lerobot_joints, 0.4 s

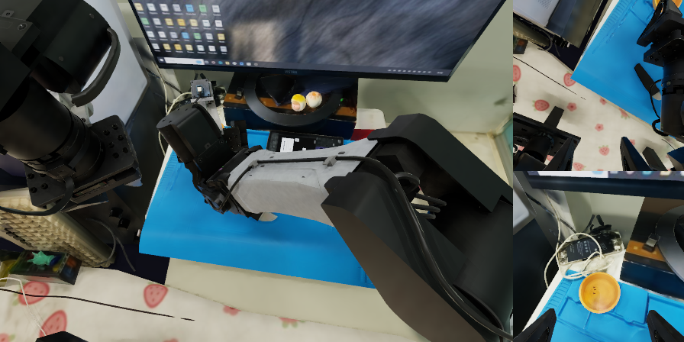R joints 51 122 77 12 32 22, 419 129 89, 86 22 -47, 23 -97 -4, 85. L joints -16 73 80 -87 -3 -45, 217 198 216, 18 2 -98, 48 -88 7, 44. Camera 39 -3 542, 53 7 -84, 6 -100 -4
{"right_j1.pos": 51.4, "right_j2.pos": 122.1, "right_j3.pos": 77.1, "right_j4.pos": 11.5, "right_j5.pos": 32.0, "right_j6.pos": 21.8, "right_grip.pos": 89, "left_j1.pos": -15.5, "left_j2.pos": 73.3, "left_j3.pos": 79.7, "left_j4.pos": -86.8, "left_j5.pos": -3.3, "left_j6.pos": -44.6, "left_grip.pos": 46}

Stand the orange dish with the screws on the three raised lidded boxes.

{"done": true}
